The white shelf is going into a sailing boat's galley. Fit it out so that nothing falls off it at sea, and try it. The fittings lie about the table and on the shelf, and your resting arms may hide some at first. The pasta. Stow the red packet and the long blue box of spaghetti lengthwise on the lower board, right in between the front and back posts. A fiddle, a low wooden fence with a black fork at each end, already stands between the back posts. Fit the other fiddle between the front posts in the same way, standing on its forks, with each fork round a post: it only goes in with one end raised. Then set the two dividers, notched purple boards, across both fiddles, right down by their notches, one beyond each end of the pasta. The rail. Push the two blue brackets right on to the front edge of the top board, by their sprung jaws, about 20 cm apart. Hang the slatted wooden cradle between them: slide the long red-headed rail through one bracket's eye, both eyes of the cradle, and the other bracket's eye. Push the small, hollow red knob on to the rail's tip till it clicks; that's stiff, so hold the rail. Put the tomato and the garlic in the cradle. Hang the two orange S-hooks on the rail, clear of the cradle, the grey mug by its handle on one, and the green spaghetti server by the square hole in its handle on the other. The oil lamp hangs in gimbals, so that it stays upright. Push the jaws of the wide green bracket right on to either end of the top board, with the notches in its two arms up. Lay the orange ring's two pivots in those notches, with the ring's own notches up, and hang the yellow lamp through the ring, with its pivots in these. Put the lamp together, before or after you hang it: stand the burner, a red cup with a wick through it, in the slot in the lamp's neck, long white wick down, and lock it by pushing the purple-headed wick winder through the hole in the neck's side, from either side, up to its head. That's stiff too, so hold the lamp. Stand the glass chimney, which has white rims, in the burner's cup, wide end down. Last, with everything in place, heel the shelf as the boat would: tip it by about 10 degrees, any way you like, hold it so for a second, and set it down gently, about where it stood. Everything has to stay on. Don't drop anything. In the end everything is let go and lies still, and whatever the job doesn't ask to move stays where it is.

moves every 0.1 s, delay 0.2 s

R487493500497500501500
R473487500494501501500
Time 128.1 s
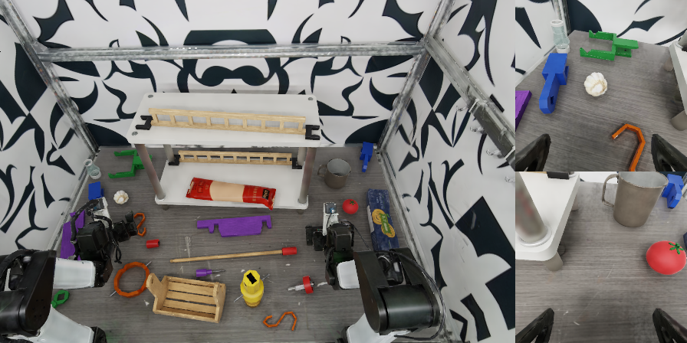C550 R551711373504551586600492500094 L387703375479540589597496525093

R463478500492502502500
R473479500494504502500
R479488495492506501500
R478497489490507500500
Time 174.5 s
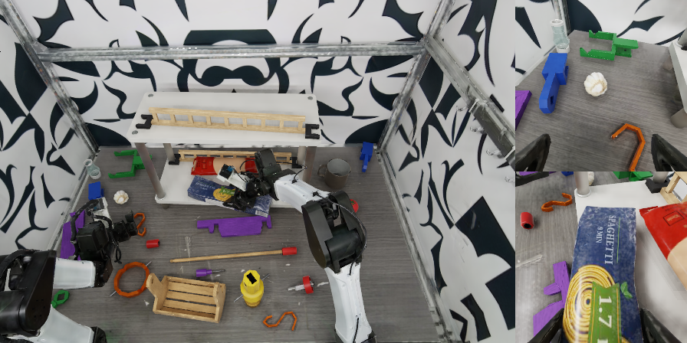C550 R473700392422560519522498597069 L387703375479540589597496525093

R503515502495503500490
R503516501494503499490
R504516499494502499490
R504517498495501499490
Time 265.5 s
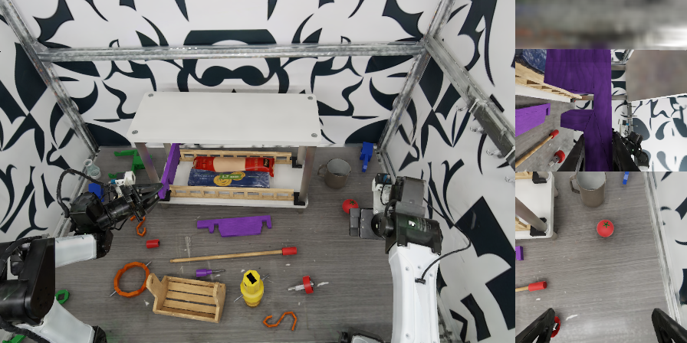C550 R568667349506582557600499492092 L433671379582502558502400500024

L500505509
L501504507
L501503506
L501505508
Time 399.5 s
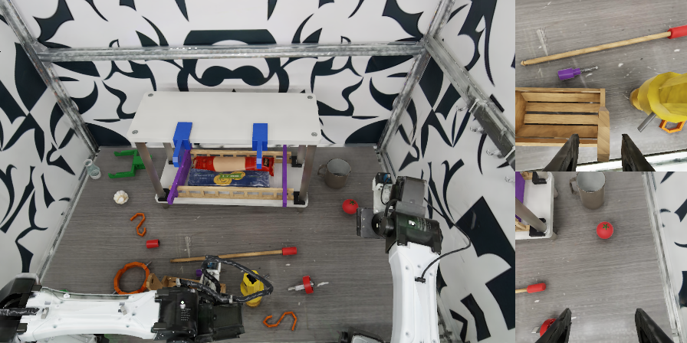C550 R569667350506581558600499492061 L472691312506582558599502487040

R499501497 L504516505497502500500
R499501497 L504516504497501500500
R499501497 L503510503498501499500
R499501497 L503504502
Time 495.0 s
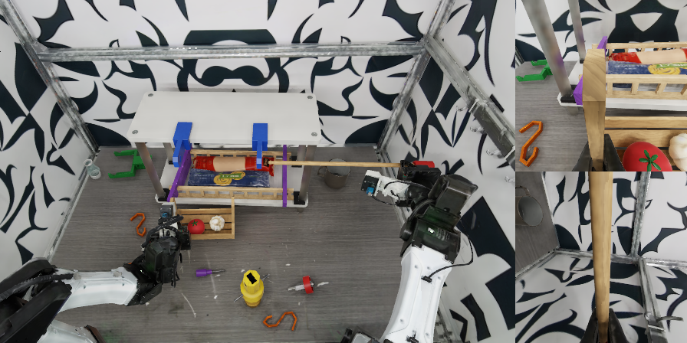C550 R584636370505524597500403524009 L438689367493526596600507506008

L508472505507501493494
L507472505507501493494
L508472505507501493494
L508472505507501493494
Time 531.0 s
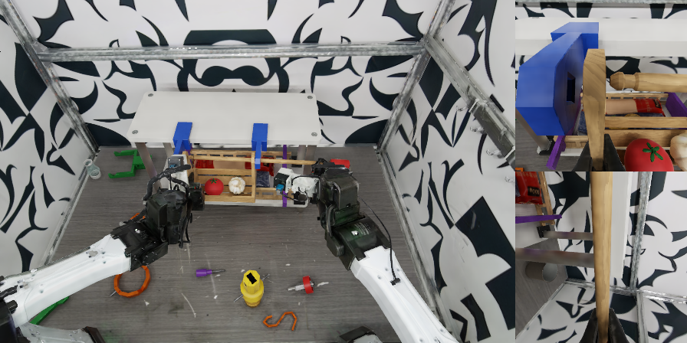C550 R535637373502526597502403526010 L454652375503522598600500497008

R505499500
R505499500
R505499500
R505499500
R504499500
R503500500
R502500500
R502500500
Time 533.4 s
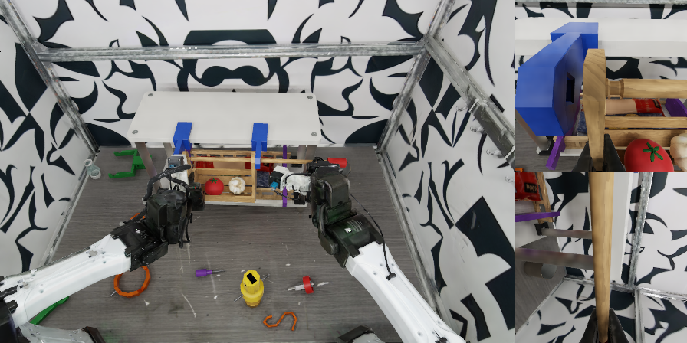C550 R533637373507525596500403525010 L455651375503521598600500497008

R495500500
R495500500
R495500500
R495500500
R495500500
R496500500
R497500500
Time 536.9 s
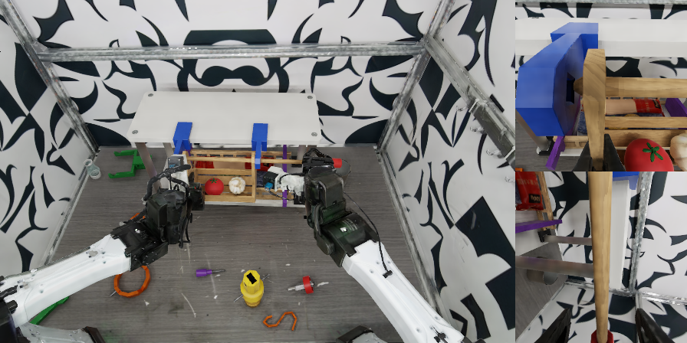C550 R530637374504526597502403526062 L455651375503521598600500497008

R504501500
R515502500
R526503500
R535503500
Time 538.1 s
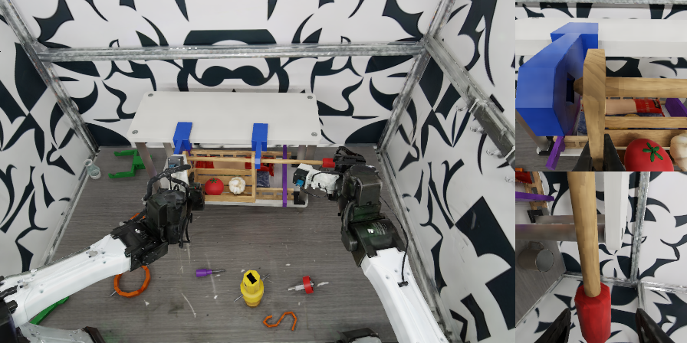C550 R546636374504525597503403525062 L455651375503521598600500497008

R514506497
R513507497
R513507497
R512507498
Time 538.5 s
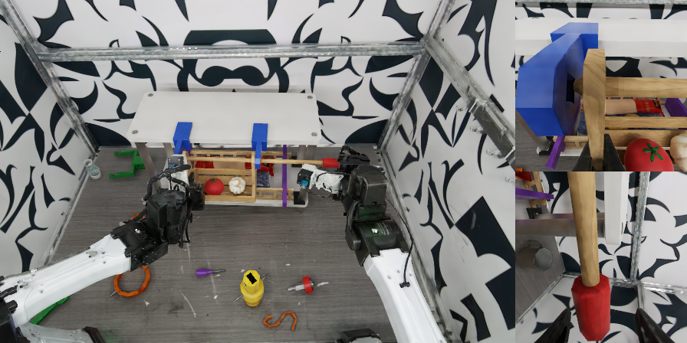C550 R549636374504525597503403525062 L455651375503521598600500497008

R509507498499499498460
R506507497499499498460
R504507497499499498460
R504507497500500498478
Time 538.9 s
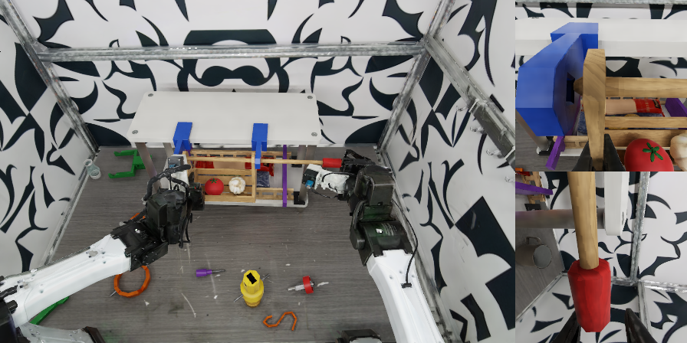C550 R551636375503525597503403525022 L455651375503521598600500497008

R504507497500500498493
R505507497
R505507497
R505507497
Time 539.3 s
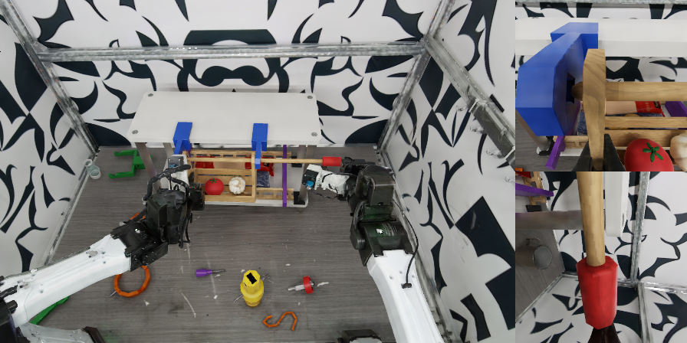C550 R551636374502525597503403525000 L455651375503521598600500497008

R505507497
R505506497
R504505498
R503502500
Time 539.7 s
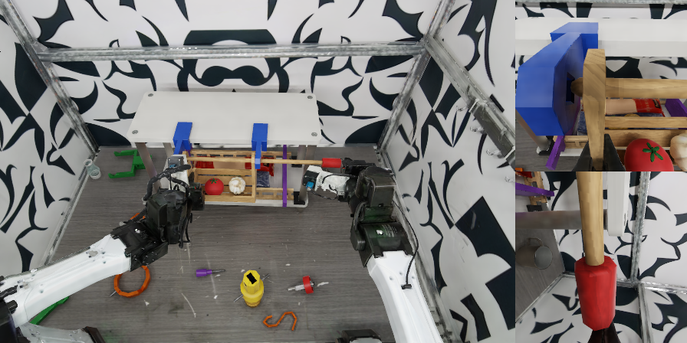C550 R552638374502525597502403525000 L455651375503522598600500497008

R502502500
R502502500
R502503500
R502503499
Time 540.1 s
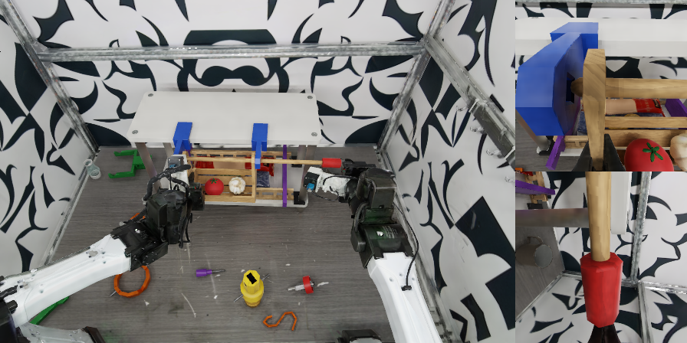C550 R552637374502525597502403525000 L455651375503522598600500497008

R502503500
R502503499
R502502499
R502502499
R502502499
R500502500
R498502500
R496502500
R495502500
R494502500
R494502500
R493502500
R493502501
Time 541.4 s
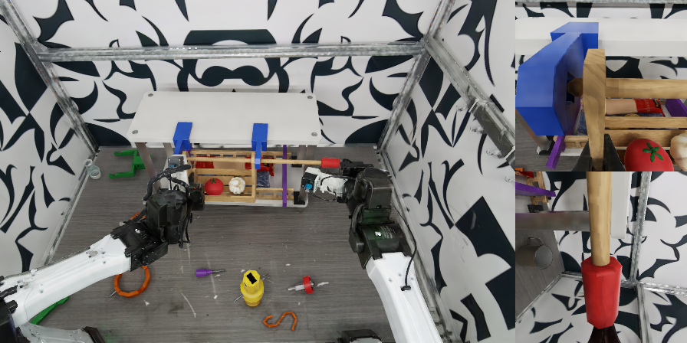C550 R550637374503524597501403524000 L455652375503522598600500497008

R493502501
R494502501
R496502501
R498502502
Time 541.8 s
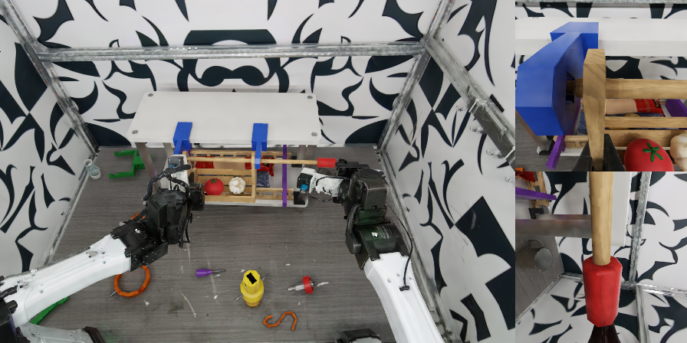C550 R548637374502524597500403524000 L455652375503522598600500497008

R499502502
R499502502
R499503502
R499503502
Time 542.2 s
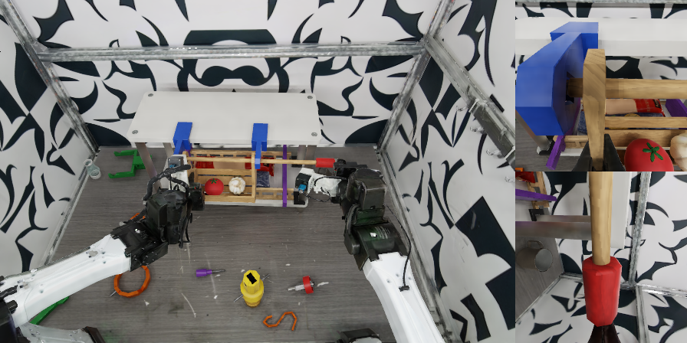C550 R547637374502524597500403524000 L455652375503522598600500497008

R499502502
R499503502
R499502502
R499503502
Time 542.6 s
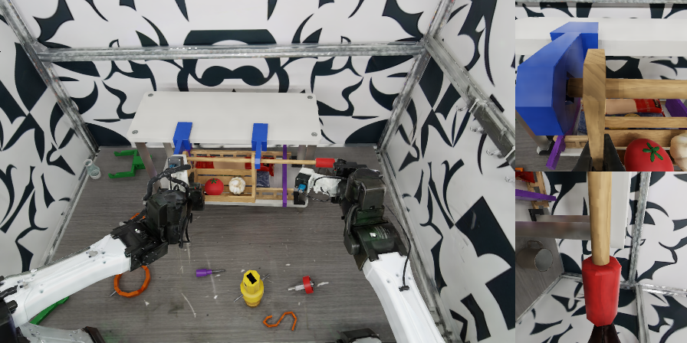C550 R547637373503524597501403524000 L455652375503522598600500497008

R499503502
R499502502
R499503502
R499503502
R499503502
R497503502
R495503502
R493502502
R491503502
R491502502
R490502502
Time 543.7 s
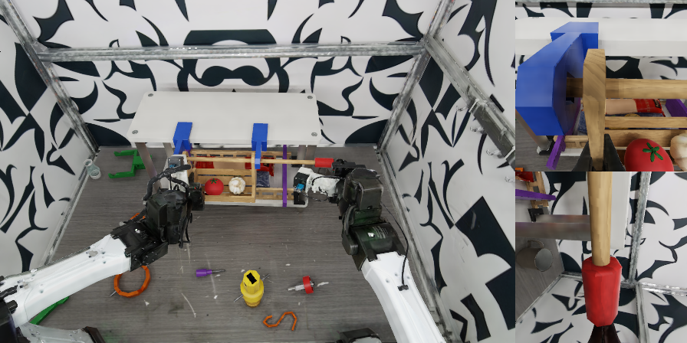C550 R546637374504524597501403524000 L454652375503522598600500497008

R491502502
R491501502
R491500502
R490500502
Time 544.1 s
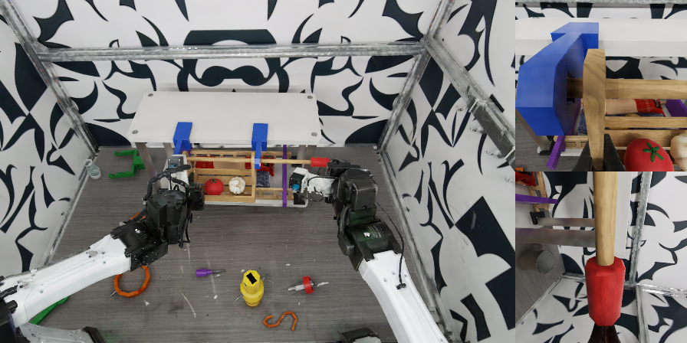C550 R544638374504524597501403524000 L454651375503521598600500497008

R489500502
R489500502
R491499502
R494499502
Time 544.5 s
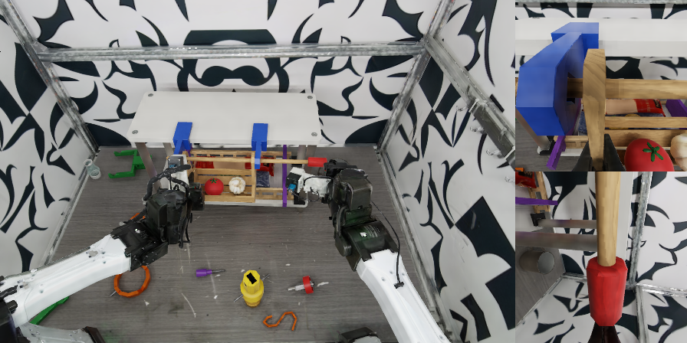C550 R542638374505524597501403524000 L454651375503521598600500497008

R495499502
R496499502
R496499502
R496499502
R495499502
R495499502
R496499501
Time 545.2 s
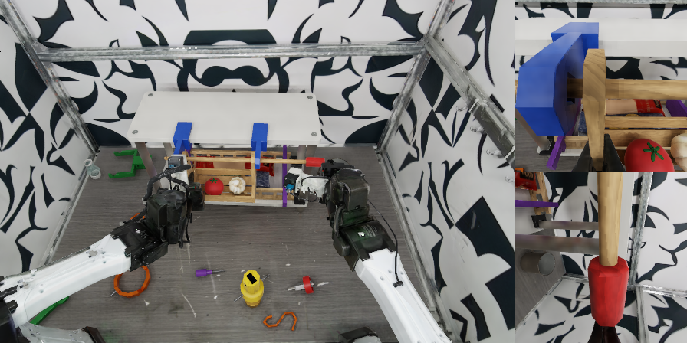C550 R541638374505524597501403524000 L454651375503521598600500497008

R496499501
R496499501
R496499501
R496499501
R496499501
R497499500
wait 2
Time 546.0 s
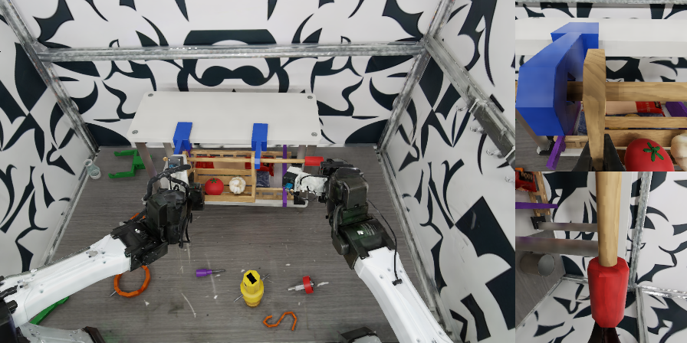C550 R541638374504524597501403524000 L454651375503521598600500497008

hold
hold
hold
hold
hold
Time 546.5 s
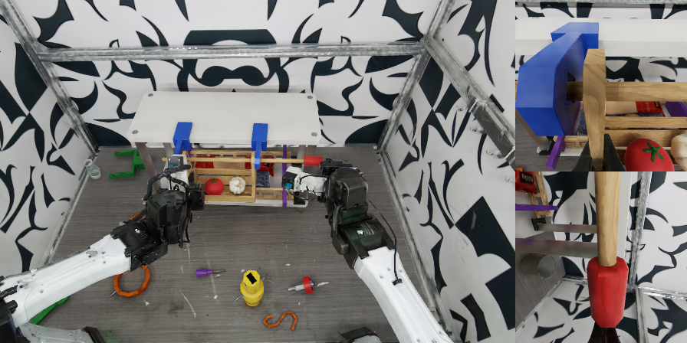C550 R540638374504524597501403524000 L454651375503521598600500497008

hold
hold
hold
hold
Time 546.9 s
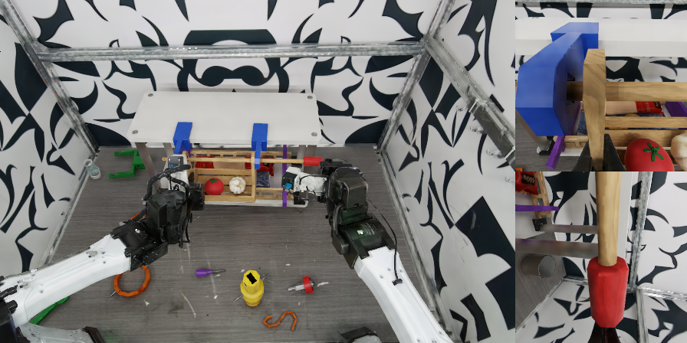C550 R540638374503525597501403525000 L454651375503521598600500497008

R498500500
R494500500
R491500500
R491500501
R494500502
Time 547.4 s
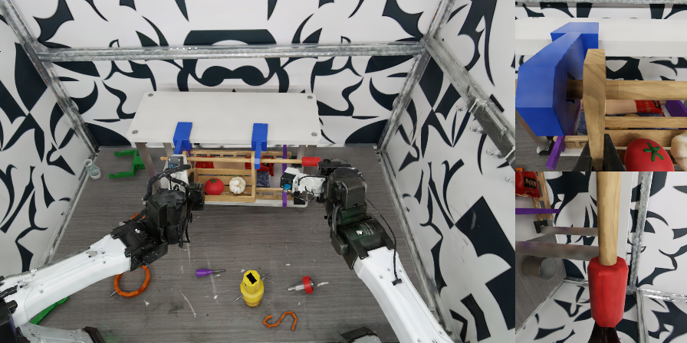C550 R537638374501525597501403525000 L455652375503522598600500497008

R496500502500504500500
R499500501500504500500
R499500501500504500500
R499500501500503500500
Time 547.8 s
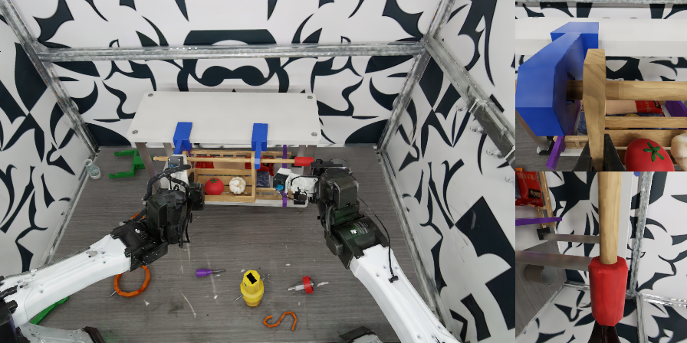C550 R534638374500525597501403525000 L455652375503522598600500497008

R499500501500503499500
R498500501500503499500
R497501501500503499500
R498501502500503500500
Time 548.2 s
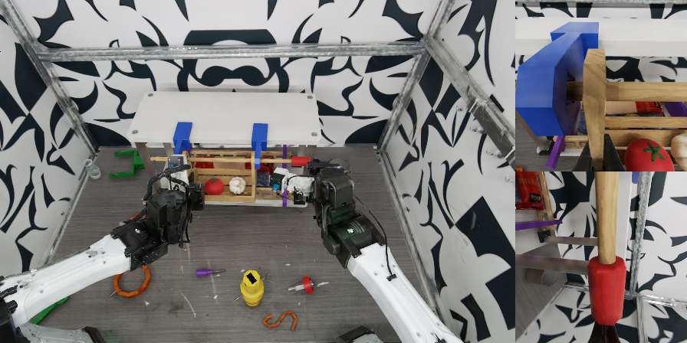C550 R532638374500525597501403525000 L455652375503522598600500497008

R502501502500504500500
R504500501500504499500
R504499501501504499500
R504499501501503499500
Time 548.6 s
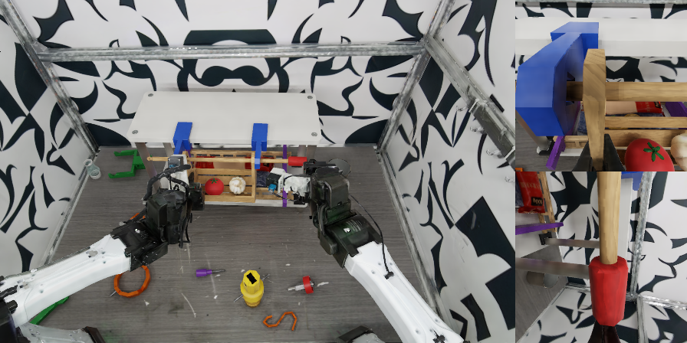C550 R531638374500526597501403526000 L455652375503522598600500497008

R505500501501503499500
R505500501501503499500
R505500501501503499500
R505500501501503499500
R505500501501503499500
R505500501501503499500
R504500501
R503500501
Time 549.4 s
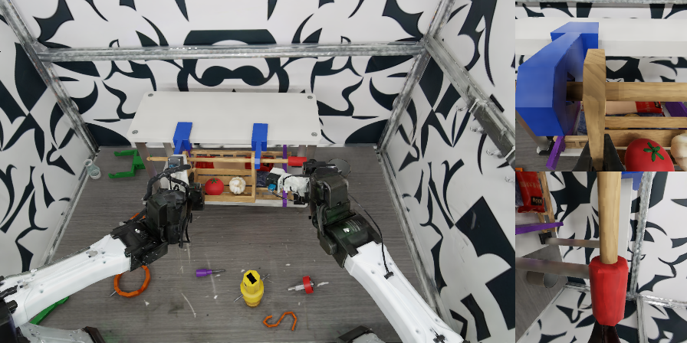C550 R531638374501526597501403526000 L455652375503522598600500497008

R502500501
hold
hold
hold
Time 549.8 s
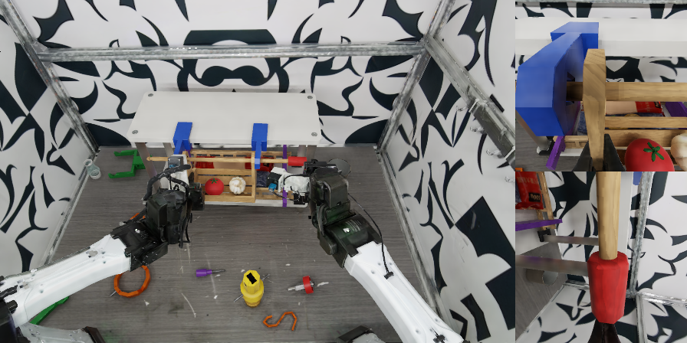C550 R532638374503525597501403525000 L455652375503522598600500497008

R504500501500501500520
R506500501500500500520
R506500501500500500540
R504500500500500500536
R501500500500499500522
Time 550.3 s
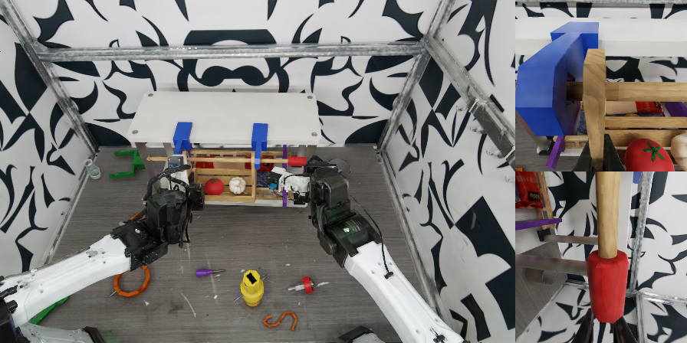C550 R533638374504525597502403525032 L455652375503522598600500497008

R500500499500499500505
hold
hold
hold
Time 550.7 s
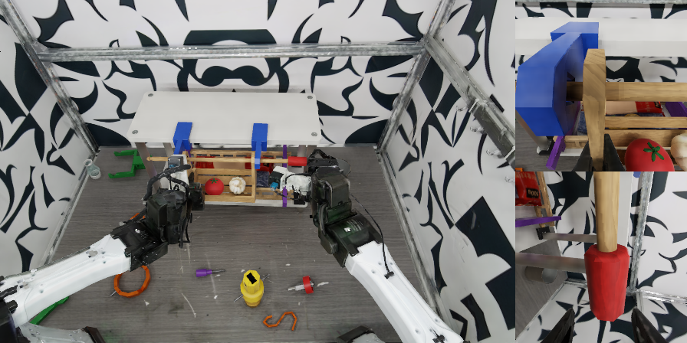C550 R533638374504525597502403525055 L455652375503522598600500497008

R490500500
R480500500
R473500501
R471498502
R474493503502502502500
R476490503503503503500
R486490502503504503500
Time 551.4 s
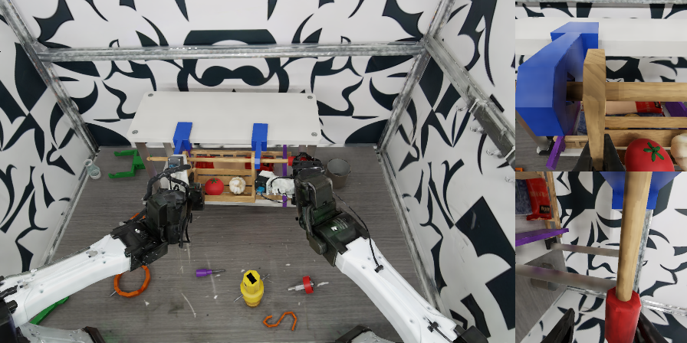C550 R522640374500528596498404528055 L455652375503522598600500497008

R487492502502504503500
R488492502502504502500
R485492502502503502500
R490494502501503502500
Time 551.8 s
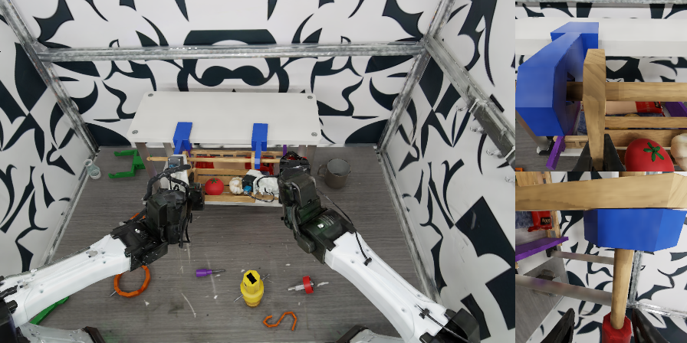C550 R516639375501527596499404527055 L455652375503522598600500497008

R493494502501503502500
R494494502501503502500
R492495501501503502500
R491497501
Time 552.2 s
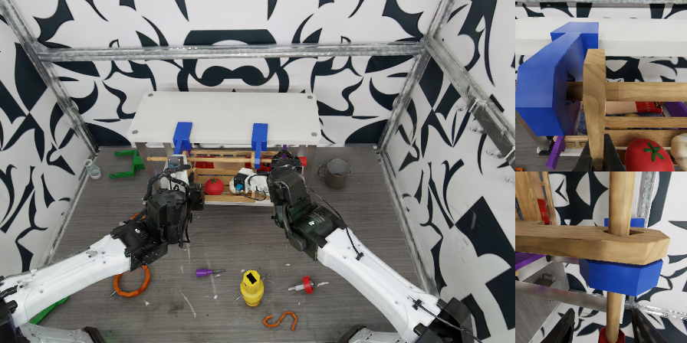C550 R513639375501526597500403526055 L455652375503522598600500497008

R492497501
R492496501
R495496501
R497496500
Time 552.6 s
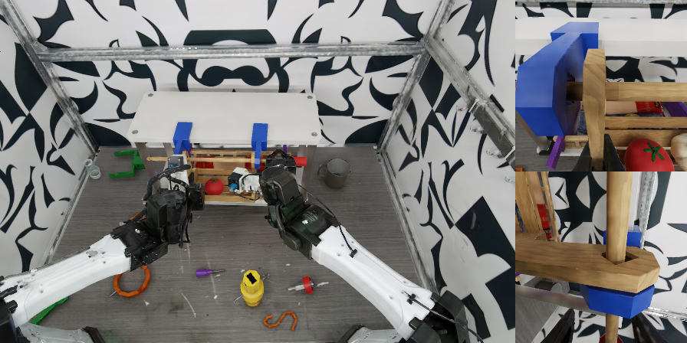C550 R510639375502526597500403526055 L455652375503522598600500497008

R500497500
R500497500
R500497501
R499497501
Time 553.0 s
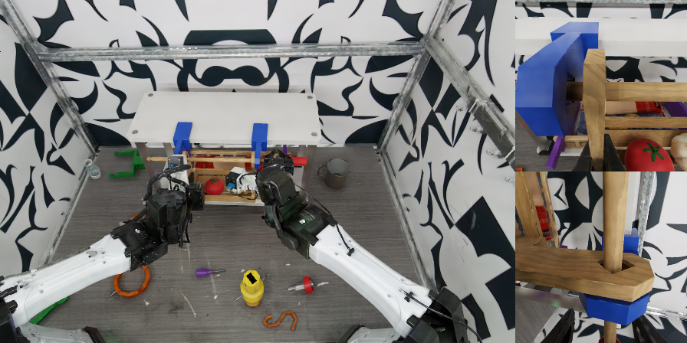C550 R509639375502526597501403526055 L455652375503522598600500497008

R499497500
R499497500
R499497500
R499497501
R499497501
R500498500
R500499500
hold
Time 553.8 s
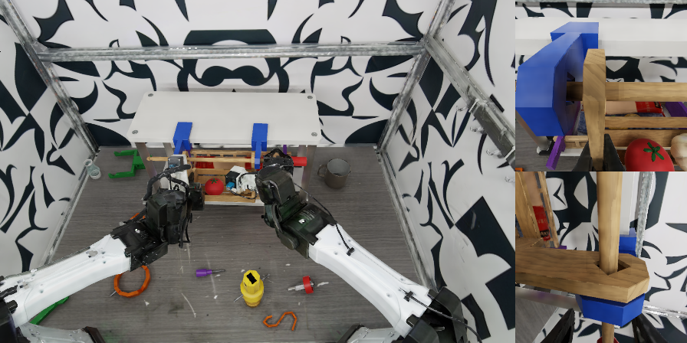C550 R509638375503525597501403525055 L455652375503522598600500497008

R500499500500501500460
R500499500500501500460
R500499500500500500465
R499499500500500500485
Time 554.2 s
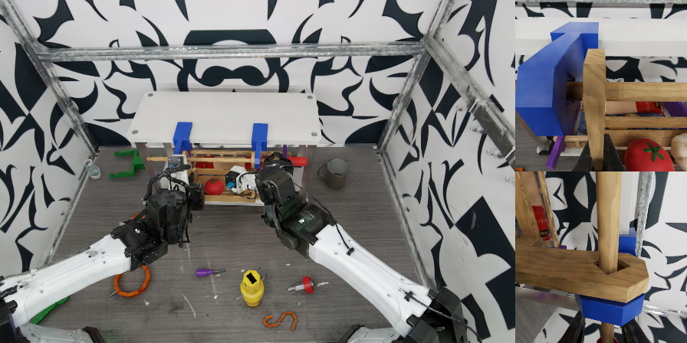C550 R509638375503525597501403525016 L455652375503522598600500497008

R499501500499500500491
R499501500499500500491
R499501500499500500491
hold
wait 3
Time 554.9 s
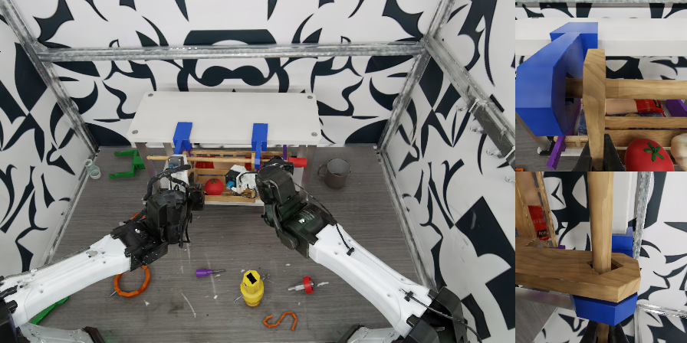C550 R509637376503525597501403525010 L455652375503522598600501496008

hold
hold
hold
hold
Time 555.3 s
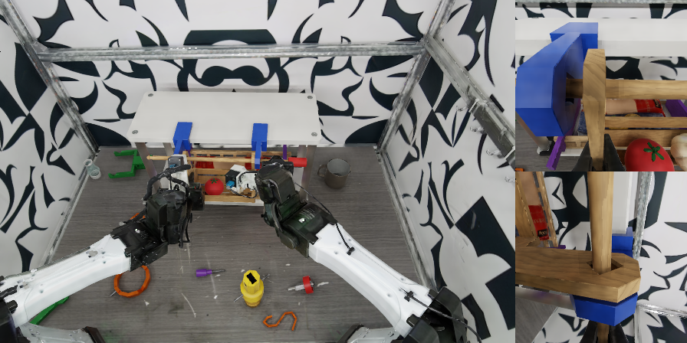C550 R509637376503525597501403525010 L455651375503521598600500496008

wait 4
L498500499
L497500499
L498501499
L498502499
L499503498
L499504499
L499504498
L499504499
L500504498
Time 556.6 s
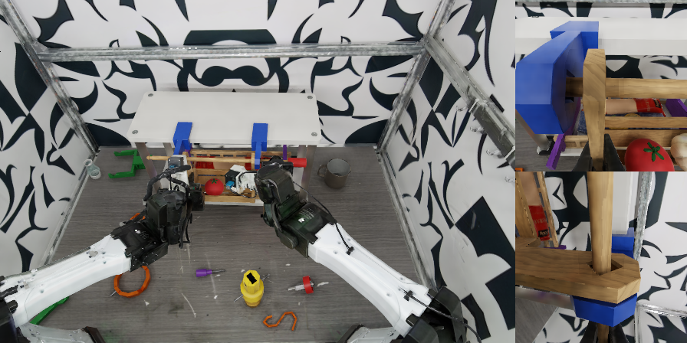C550 R509638376503525597501403525010 L454652375503521598600500497008

L500504498
L499504498
L499504499
L499504499
L499503498
L499503498
L500503498
L499504498
L499504499
L499503499
L500504498
L500503498
L499503499500501501526
L499503499500501501526
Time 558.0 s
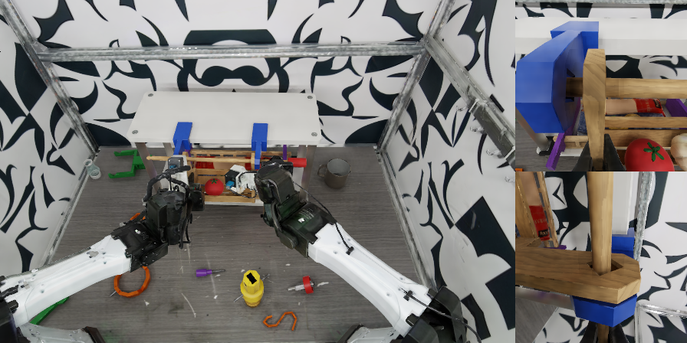C550 R509638376503525597501403525010 L454652375503521598600500497008

L499505498499501502518
L499512497497501505500
L499516497495501507500
L498518497495501509500
